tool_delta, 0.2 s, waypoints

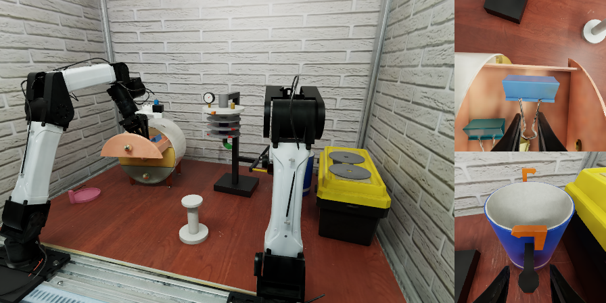R 219 336 793, 42 42 80, 89 0 -46, 45. L -294 238 844, 41 91 -3, -5 -1 -100, 19. Camera 462, 0 32 95, 100 0 0

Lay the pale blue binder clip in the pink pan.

R500500500500500500499 L501502496501501501481
